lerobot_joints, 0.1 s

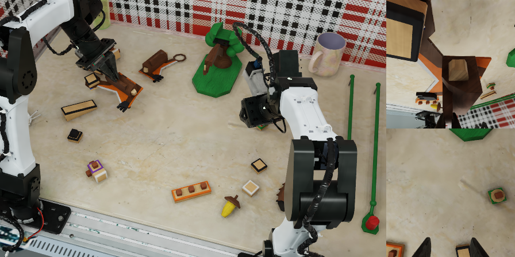R joints 15 81 63 -41 -20 -16, 323 -163 153, 38 44 -82, 62 -78 -13, 40. L joints -2 110 99 -80 31 -64, 355 206 155, -3 -51 -86, 89 -41 21, 8. Camera -397 -216 952, 62 17 -77, 27 -96 0
{"right_j1.pos": 14.6, "right_j2.pos": 81.4, "right_j3.pos": 62.7, "right_j4.pos": -41.0, "right_j5.pos": -19.5, "right_j6.pos": -15.8, "right_grip.pos": 43, "left_j1.pos": -2.1, "left_j2.pos": 110.2, "left_j3.pos": 99.1, "left_j4.pos": -79.9, "left_j5.pos": 30.7, "left_j6.pos": -64.5, "left_grip.pos": 8}

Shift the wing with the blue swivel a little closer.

{"right_j1.pos": 14.6, "right_j2.pos": 81.4, "right_j3.pos": 62.7, "right_j4.pos": -41.0, "right_j5.pos": -19.5, "right_j6.pos": -15.8, "right_grip.pos": 43, "left_j1.pos": -7.6, "left_j2.pos": 116.4, "left_j3.pos": 108.1, "left_j4.pos": -90.5, "left_j5.pos": 30.1, "left_j6.pos": -84.0, "left_grip.pos": 0}
